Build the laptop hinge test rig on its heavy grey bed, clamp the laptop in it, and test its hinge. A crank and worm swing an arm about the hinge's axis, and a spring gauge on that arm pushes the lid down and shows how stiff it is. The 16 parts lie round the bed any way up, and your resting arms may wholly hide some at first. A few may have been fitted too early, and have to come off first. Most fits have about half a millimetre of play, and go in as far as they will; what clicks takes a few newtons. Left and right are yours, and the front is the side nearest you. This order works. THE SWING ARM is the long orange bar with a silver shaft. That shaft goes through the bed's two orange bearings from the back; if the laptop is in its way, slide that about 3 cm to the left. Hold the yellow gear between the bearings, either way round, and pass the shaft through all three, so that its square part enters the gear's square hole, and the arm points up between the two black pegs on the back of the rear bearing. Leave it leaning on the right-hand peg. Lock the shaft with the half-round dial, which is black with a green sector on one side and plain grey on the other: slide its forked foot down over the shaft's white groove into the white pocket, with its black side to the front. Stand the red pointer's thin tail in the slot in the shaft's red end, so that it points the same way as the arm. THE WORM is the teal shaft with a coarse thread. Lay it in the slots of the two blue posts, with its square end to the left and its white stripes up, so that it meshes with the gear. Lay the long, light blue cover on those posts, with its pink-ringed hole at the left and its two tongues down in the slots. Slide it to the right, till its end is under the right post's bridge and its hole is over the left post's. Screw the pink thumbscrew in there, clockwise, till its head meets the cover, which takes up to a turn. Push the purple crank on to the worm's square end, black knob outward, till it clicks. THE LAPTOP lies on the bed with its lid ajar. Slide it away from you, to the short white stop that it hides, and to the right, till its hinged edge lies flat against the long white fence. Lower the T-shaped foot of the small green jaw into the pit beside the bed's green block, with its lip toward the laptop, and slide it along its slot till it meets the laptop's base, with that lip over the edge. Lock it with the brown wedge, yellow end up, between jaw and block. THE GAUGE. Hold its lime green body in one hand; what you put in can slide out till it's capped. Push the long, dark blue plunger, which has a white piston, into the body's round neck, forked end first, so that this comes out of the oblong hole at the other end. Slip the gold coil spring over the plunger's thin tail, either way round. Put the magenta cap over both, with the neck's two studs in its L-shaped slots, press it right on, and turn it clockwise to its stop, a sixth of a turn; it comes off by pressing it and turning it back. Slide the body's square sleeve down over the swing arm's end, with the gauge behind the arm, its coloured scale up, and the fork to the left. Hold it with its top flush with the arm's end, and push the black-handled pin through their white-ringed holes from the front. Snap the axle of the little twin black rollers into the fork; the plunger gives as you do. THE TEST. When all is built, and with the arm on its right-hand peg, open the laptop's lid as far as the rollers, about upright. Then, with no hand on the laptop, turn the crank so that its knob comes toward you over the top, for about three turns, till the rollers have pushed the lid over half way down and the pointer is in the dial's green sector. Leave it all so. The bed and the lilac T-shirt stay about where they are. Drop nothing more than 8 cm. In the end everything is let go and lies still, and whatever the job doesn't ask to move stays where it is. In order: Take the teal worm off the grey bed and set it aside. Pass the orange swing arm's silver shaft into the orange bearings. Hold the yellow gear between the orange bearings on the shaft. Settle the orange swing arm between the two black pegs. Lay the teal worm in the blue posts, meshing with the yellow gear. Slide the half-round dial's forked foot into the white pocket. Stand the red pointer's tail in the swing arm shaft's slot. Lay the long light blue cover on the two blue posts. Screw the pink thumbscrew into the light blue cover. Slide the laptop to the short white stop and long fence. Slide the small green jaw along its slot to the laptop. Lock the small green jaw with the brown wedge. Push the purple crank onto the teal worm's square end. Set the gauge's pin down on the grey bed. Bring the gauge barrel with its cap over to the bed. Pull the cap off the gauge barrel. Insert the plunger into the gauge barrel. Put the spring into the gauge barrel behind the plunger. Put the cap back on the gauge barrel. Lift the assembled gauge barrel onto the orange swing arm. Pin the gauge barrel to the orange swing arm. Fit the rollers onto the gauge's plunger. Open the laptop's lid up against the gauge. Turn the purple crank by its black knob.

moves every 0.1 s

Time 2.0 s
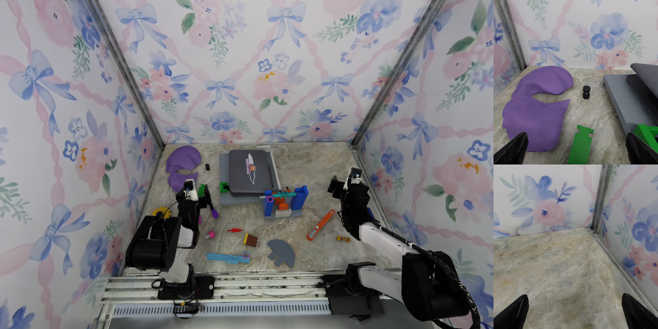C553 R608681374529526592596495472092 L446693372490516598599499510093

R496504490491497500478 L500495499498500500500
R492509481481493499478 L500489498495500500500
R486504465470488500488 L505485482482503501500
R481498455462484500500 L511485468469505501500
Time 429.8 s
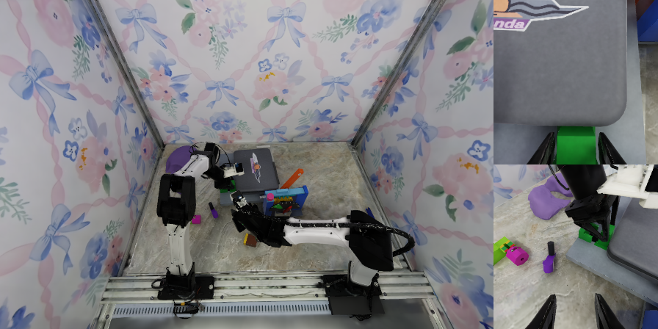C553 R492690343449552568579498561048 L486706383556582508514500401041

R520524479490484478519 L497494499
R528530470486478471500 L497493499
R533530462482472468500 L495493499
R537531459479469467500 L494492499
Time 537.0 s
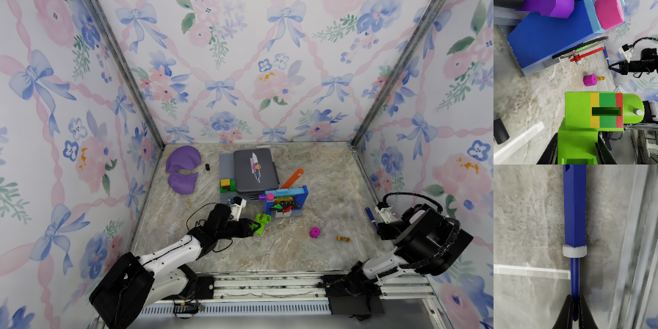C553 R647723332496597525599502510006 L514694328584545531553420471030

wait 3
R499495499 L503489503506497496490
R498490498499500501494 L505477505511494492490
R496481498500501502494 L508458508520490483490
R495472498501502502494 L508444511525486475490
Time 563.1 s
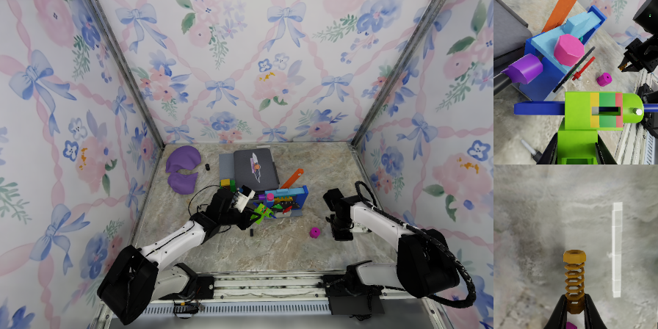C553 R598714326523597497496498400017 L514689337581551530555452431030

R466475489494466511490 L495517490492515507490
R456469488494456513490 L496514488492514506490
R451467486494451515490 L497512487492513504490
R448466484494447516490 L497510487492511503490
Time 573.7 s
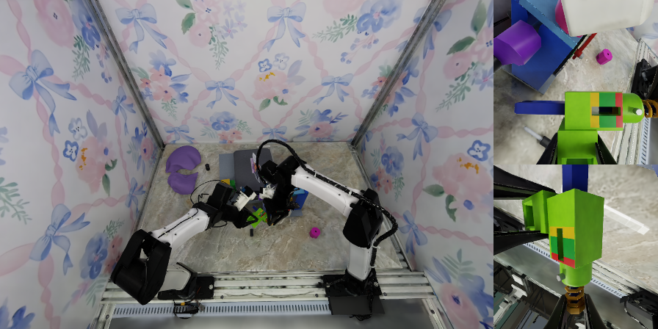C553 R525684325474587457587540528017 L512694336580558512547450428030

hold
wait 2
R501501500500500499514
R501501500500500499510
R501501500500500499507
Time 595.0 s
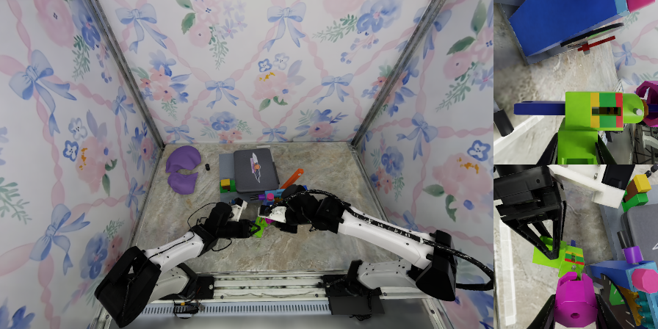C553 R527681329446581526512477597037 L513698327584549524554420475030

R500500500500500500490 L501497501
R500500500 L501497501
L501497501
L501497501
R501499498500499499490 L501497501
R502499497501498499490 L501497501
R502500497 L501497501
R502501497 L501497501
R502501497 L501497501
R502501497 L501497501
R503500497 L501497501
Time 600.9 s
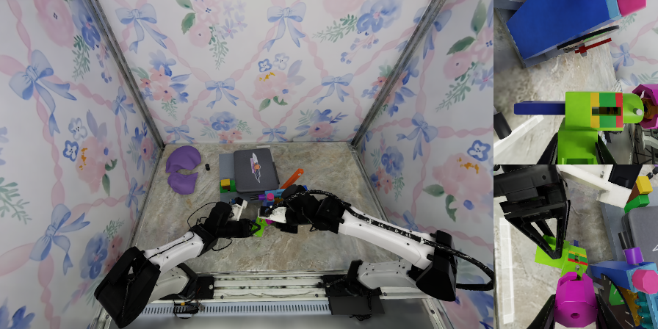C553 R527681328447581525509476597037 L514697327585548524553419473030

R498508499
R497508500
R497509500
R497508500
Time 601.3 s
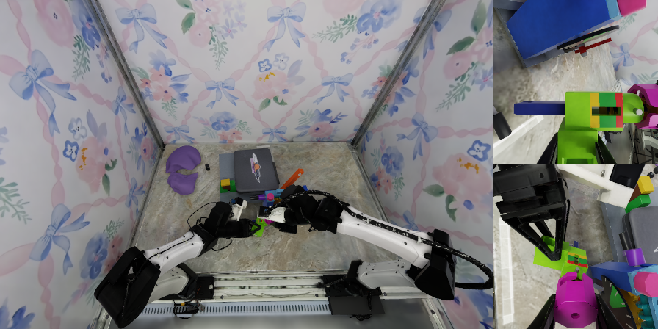C553 R526682329447581525509476597037 L514697327584548524553419474030

R498508499
R497509500
R497508500
R498507499
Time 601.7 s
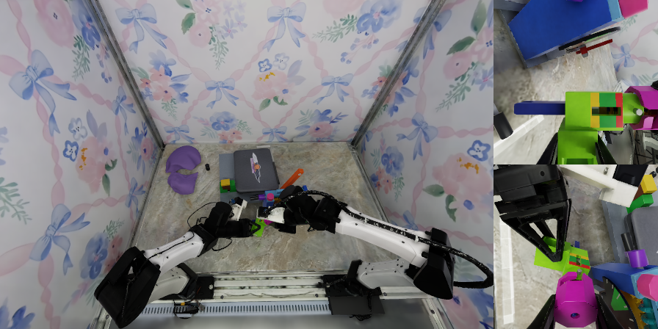C553 R526683329447581524509477597037 L514697327584548525554420474030

R499505499
R500504499
R500504499
R500504499
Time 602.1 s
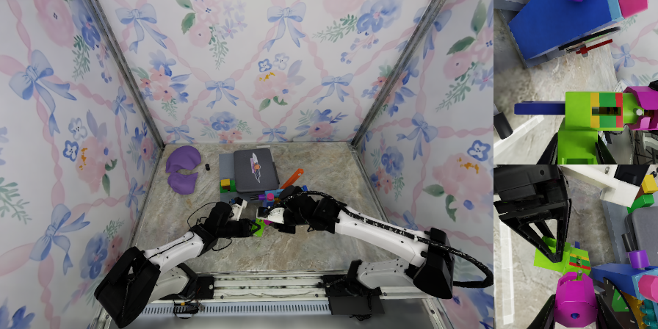C553 R526683329446581524509477597037 L514697327584548525553420474030

R500503499
R500502499
hold
hold
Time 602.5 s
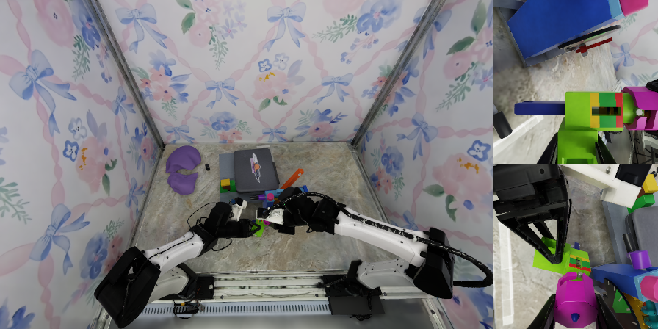C553 R525684328446581525509476597037 L514697327584548524553419474030

hold
hold
R500502500 L501499500
R499503500 L501498500501500499490
R499505501 L502496500
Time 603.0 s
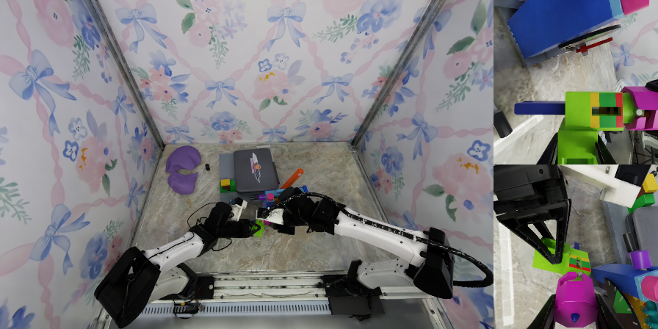C553 R525684328446581525510476597037 L514697327584548524553419474030

R498506501500499499490 L503494500502501498490
R498507502 L504491501503501497490
R497509502499499498490 L506489501504502496490
R497510502 L507485501505503495490
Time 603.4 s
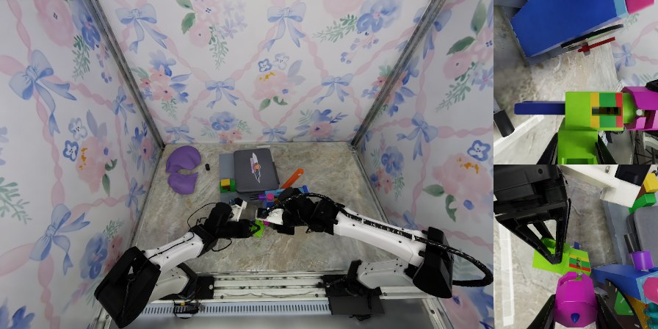C553 R525685329447581525510477597037 L513698327584549525554420475030

R498511502 L509482500506504494490
R499509502 L510480500506504493490
R499508502 L510480500506505493490
R499508502 L510480500506505493490
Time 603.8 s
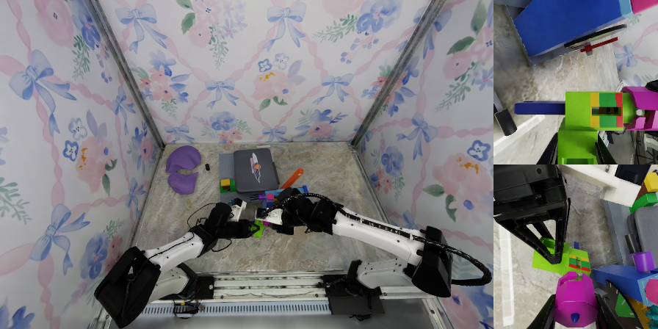C553 R525686329447581525510477597037 L513698327583549525555420475030

R499508502 L510480500506505493490
R499508502 L510479500506505493490
R499508502 L510479500506505493490
R500507501 L511479500506505493490
R500506501 L511479500506505493490
R500506501 L510479500506505493490
R501507502498501499490 L510480500506505493490
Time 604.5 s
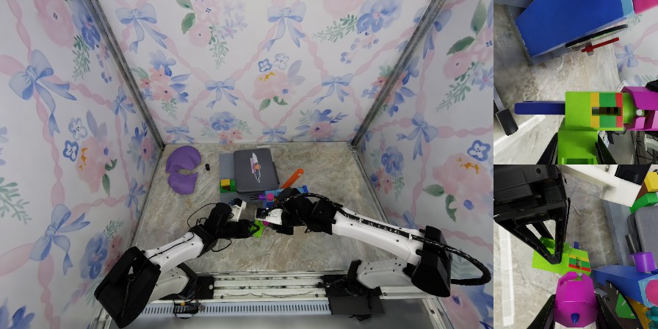C553 R524686329447581525510477597037 L513699327583550525555420475030

R501507503496502501490 L510480500506505493490
R501507502496503499490 L510481500505504494490
R500507500495503497490 L506487501503502496490
R500507499498502497490 L506487501503502496490
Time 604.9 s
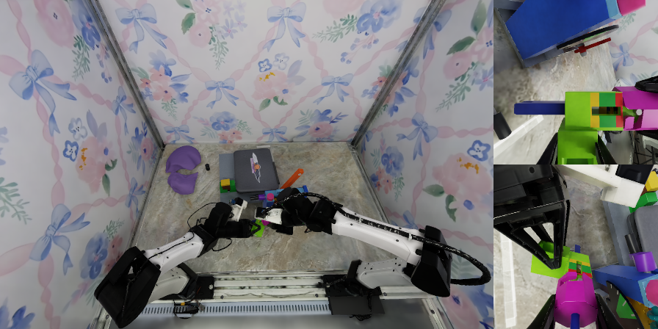C553 R524686329446581525512478597037 L514697327585547524553419473030

R501507500501501496490 L506487501503502496490
R502507501503498497490 L506487501504502496490
R502507502504495498490 L506487501504502496490
R502507502501497499490 L506487501504502496490
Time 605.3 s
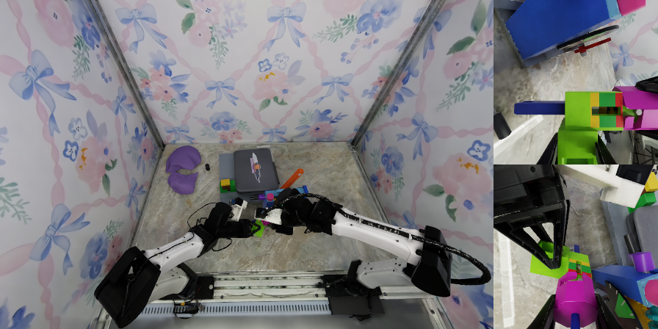C553 R524686329447580526511476597037 L514697327585547524553419473030

R502507502498499498490 L506487501504502496490
R502507501498500498490 L506487501504502496490
R501507500498499498490 L505487501504502496490
R501507501498499498490 L505487501504502496490
R501507501498499498490 L505488501504502496490
R501507500498499498490 L506488501504502496490
R501507500498499498490 L506488501504502496490
R501507501498499498490 L505487501504502496490
R501507501498499498490 L505487501504502496490
R499504500495506501490 L506488500503503496490
R498502499491512505490 L506489499503503496490
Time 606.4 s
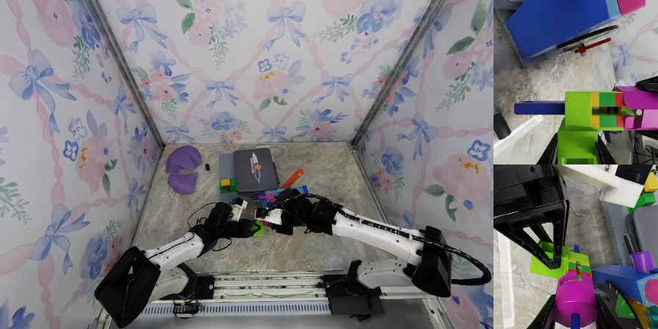C553 R524686329446580526513477597037 L514697327585547524553419473030

R499502501487519507490 L505489499503503496490
R500502503484523508490 L505490500503502497490
R500501503483525509490 L504492501503502497490
R500501503482526510490 L502494502502501498490
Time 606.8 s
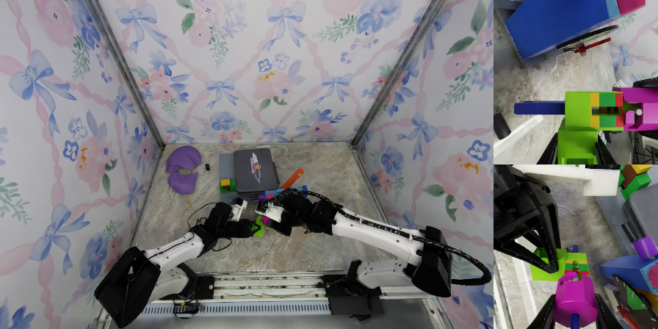C553 R524686329446580527533491594037 L514697327585547524553419473030

R500500502482526510490 L502495501
R500500502482526510490 L501496501501500499490
R499500502482525510490 L501496502
R499500502482525510490 L501496502
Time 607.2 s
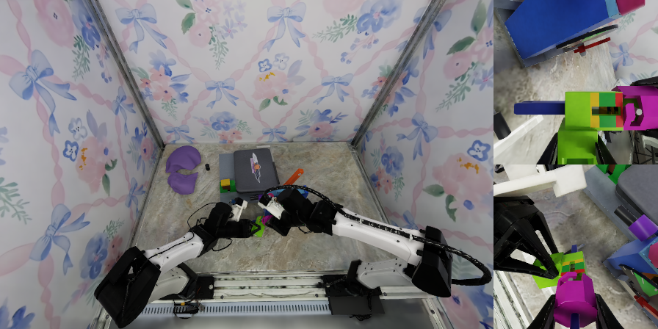C553 R524685329446580527555508583037 L514697327585547524552419473030

R499500501482525511490 L501496502
R499500501482526511490 L501496502
R499500501481526511490 L501496501
R499501501481525511490 L501497502
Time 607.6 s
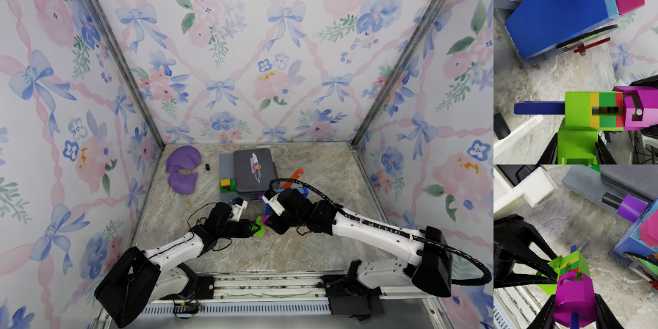C553 R524685329447580528572525565037 L514697327585547524552419473030

R499501501482525511490 L501497502
R499501501482525511490 L501496502
R499501501486518508490 L501497502
R499501501491512506490 L501497502
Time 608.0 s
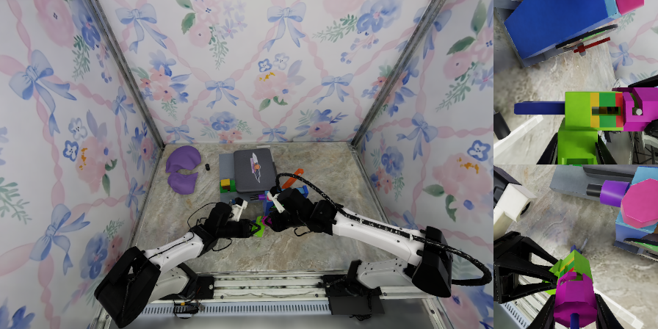C553 R524685329447580528581538546037 L514697327585547524552419473030

R499501501495506504490 L501497502
R498501502495506503490 L501497502
R498501502496505503490 L501497502
R498500502496505503490 L500497502
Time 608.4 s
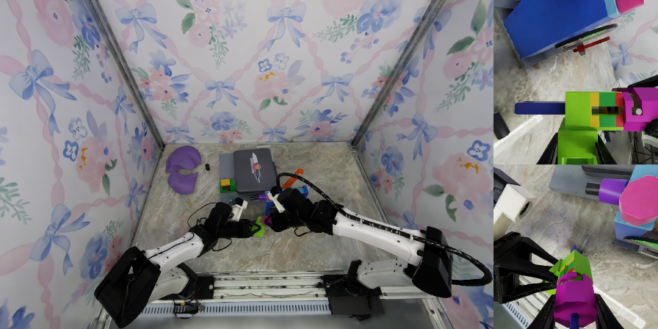C553 R524685329447580528581538544037 L514697327585547524552419473030

R498500502496505503490 L500497502
R498500502496505503490 L501497502
R498499501500500501490 L501498500
R497498499504494499490 L501500498500501500490
R501495499504495499490
R504491500503496499490
R504492500502497500490
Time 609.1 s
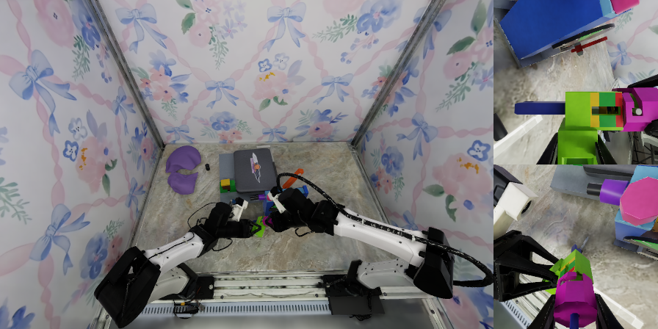C553 R525684328446580528580538546037 L514696327586546523551419471030

R502494501502498500490 L500502499
R501495502 L499503500
R500496502 L498504500
R501496502 L498504500
R501496502 L498504500
R501496502 L498504500
R501496502 L498504500
R499497501 L498504500
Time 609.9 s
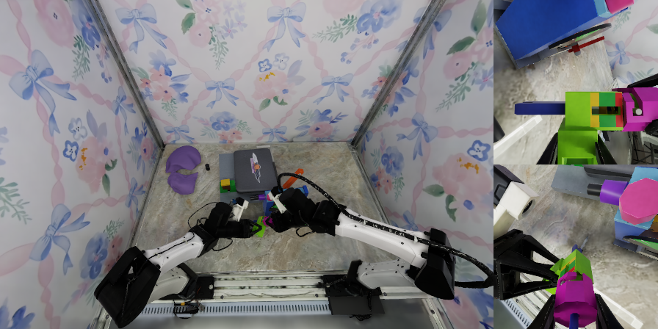C553 R525684328446580528580538547037 L515696326586545523550419471030

R497498499501499501490 L499504500
R497498500 L499504500
R497498500 L499503500
R498498500 L499503500
R498498500 L499503500
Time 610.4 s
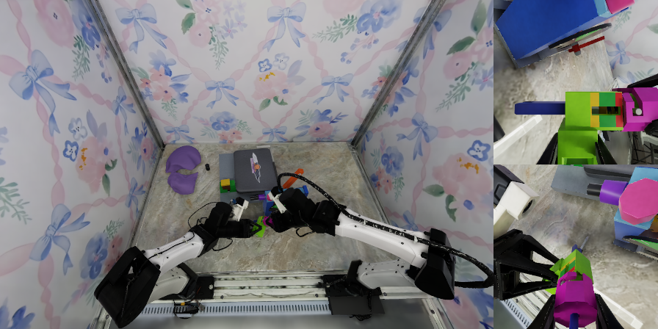C553 R525684328446580528580538547037 L515696326586545523551419471030

R497498500 L499503500
R497498500 L499503500
R497498500 L499503500
R498498500 L499503500
R498498500 L499503500
R498498500 L499503500
R498498500 L499503500
R498498500 L499503500
R498498500 L499503500
R498498501 L499502500
R498498501 L499502500
R498497501 L499502500
R498497501 L499502500
R498498501 L499502500
R498498501 L499502500
R498498501 L499502500
R498498501 L499502500
R498498501 L499502500
R498498501 L499502500
R499498501 L499502500
R499498501 L499502500
R499498501500500501514 L499502500
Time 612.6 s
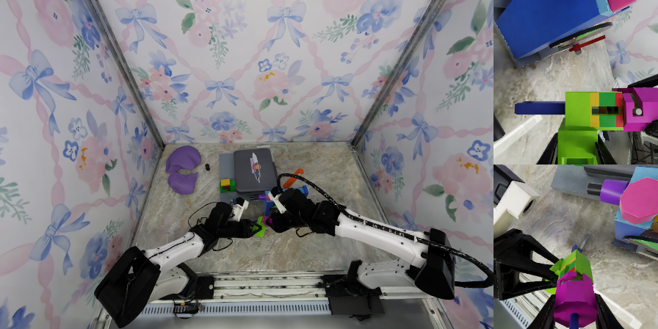C553 R525684328446580528580537547038 L515696326586546523551419471030

R499498501500500501512 L499502500
R499498500500500500509 L499502500
R505504498498500497500 L495505504499497502490
R506504498498500497500 L495505504499497502490
R505504497498500497500 L495505504499497502490
R505504497498500497500 L496505503499497502490
R505504498498501497500 L496505502499498502490
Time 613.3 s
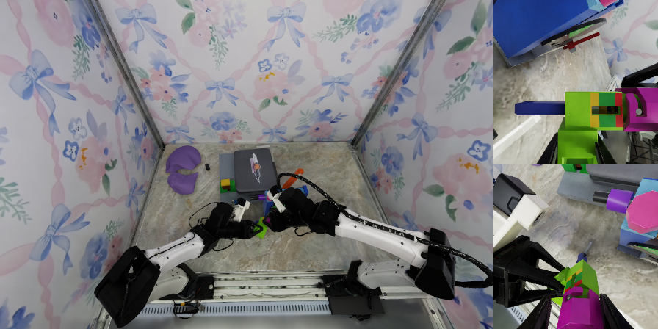C553 R523683329444577529578539549048 L516695325587544521549418469030

R505504498498501497500 L496505502499498502490
R504503499 L496505502499498502490
R503501499 L497505501
L498504500
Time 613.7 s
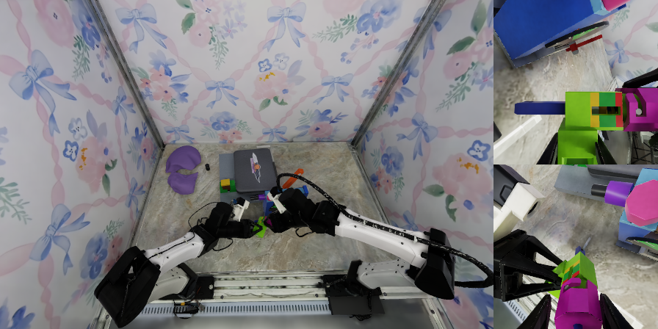C553 R524684328445579527579538548048 L515695326586545522550419470030

L499503499
L499503499
L499502499
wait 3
R503497501
R507494500
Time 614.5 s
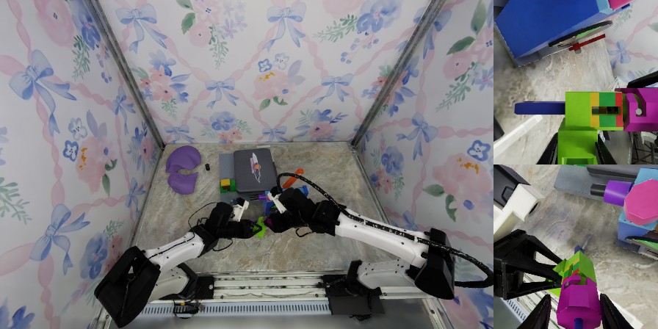C553 R524684328446579527579538548048 L515696326586546522551419471030

R513488497500501499500
R518482494
R533478497502501496500
R546479501504502494500
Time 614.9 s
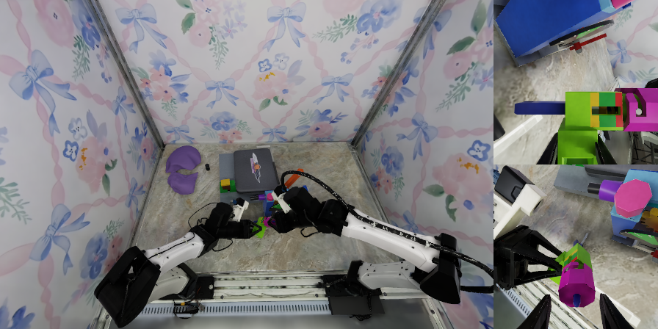C553 R529679326447580528580537547048 L515696326586546522551419471030

R566487511505504488500 L510504499501501508490
R579495517506506483500 L520508498502502517490
R586499520505508480500 L536510499507504530490
R587500519503509479500 L547509502513506538490
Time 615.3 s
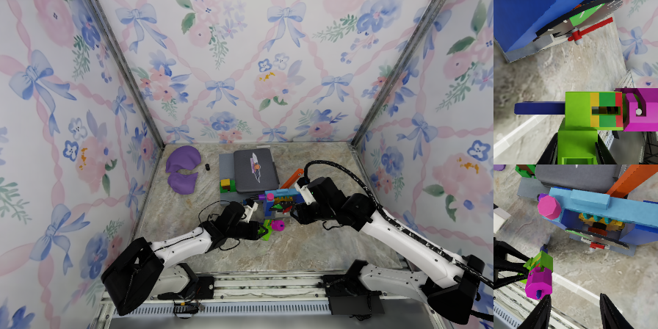C553 R552675334461584538589524538048 L524698324578559518562429466030

R583499518501510480500 L551515505520506543490
R579499516499510481500 L547523505524506546490
R567500512498509484500 L544533504526506545490
R557501509497507486500 L543536503528506542490
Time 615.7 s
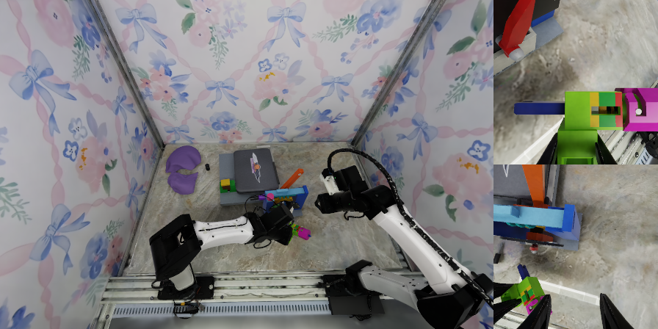C553 R575674342481588544597509523048 L547703323554581523576465445030

R541503505496504489500 L530539504524505534490
R530503503496502492500 L517539505521503527490
R517503499497500495500 L499533508514500519490
R510503497498499497500 L493525510510498512490
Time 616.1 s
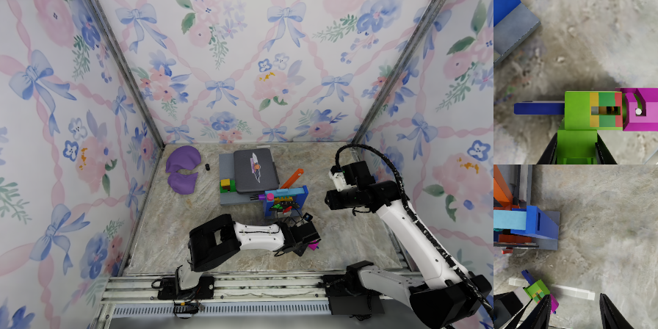C553 R583674345489590543598503519048 L555715321535588532577493436030

R505502496499499498500 L493511510507497507490
R504502497 L496504508506498504490
R504502497 L497503507505498503490
R504502497 L497503506504498503490
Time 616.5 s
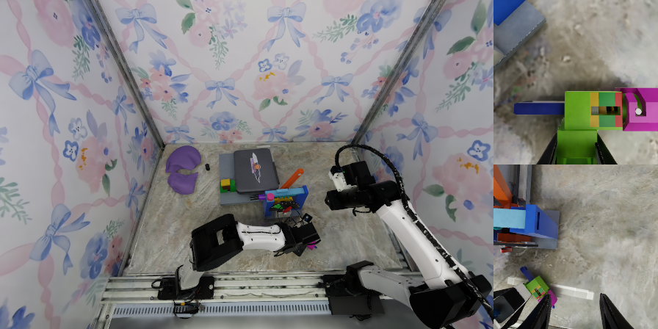C553 R583674345489590542598503519048 L554716322534588534577496436030

R504502497 L497503505504498503490
R503502497 L497503505504498503490
R502502498 L497503504503498503490
R501502498 L497502504502498502490
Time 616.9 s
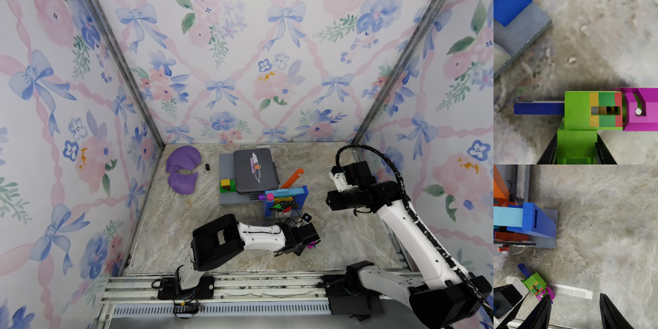C553 R584674344490590542598502520048 L554717323531587537578499437030

R500502498 L499500502
R500503498
R500502499
hold
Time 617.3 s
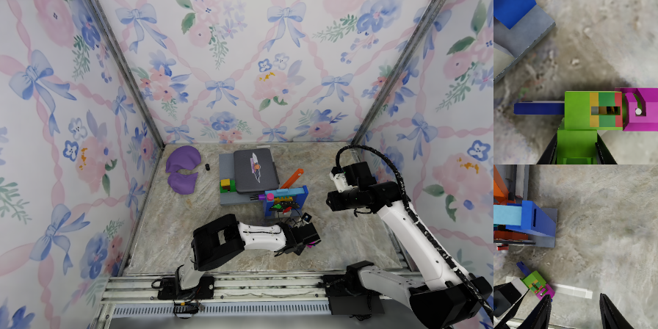C553 R584674344490590542598502520048 L554717324531587539578500438030

hold
hold
L499502499
L500503499
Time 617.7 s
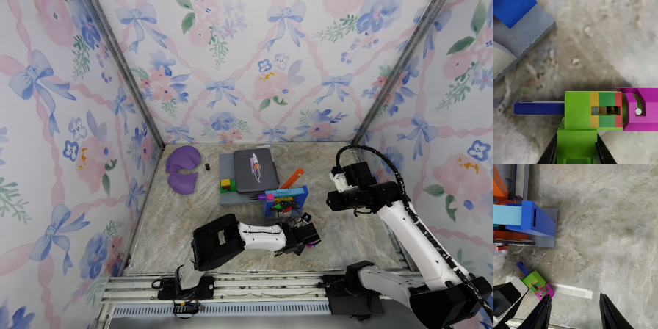C553 R584674344490590542598502520048 L553717324530587539578501438030

L500505499
L500507499
L500508500
L500508500
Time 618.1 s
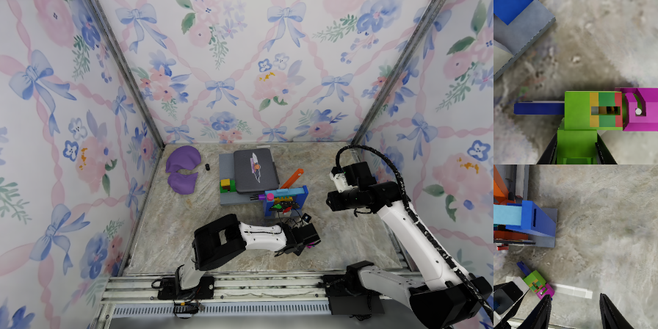C553 R584674344490590542598502520048 L553718324529588538578501438030

L501508499
L500508499
L499508499
L498508499
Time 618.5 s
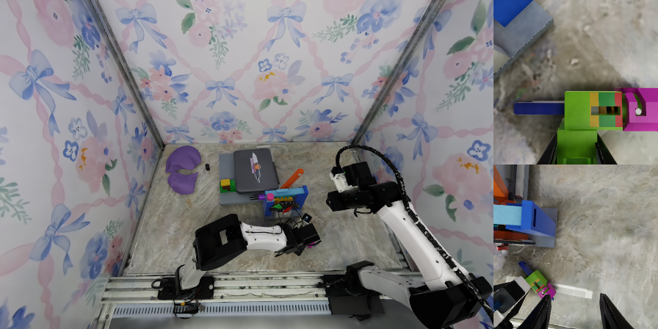C553 R584674344490590542598502520048 L554719324530587539578500438030

L497508498
L497508498
L496508498
L496508499
